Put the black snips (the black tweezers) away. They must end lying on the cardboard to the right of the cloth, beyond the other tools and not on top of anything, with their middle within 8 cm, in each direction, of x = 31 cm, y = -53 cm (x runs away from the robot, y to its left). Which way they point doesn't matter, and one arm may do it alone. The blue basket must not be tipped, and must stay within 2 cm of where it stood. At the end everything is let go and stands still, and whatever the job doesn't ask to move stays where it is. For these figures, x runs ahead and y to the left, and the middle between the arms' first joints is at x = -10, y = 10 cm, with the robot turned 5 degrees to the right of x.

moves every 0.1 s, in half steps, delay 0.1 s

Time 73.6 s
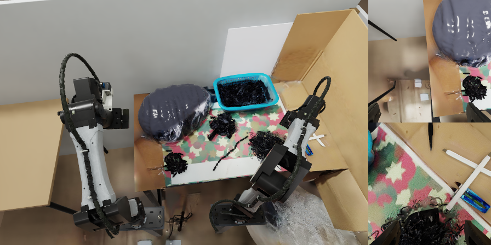C560 R609704363534583543579500439070 L432662347497588547600501504094

hold
hold
hold
hold
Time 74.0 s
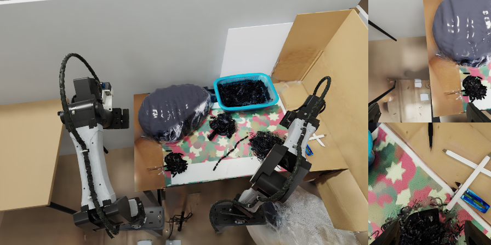C560 R609703363534583544579500439070 L432662347497588547600501504094

done
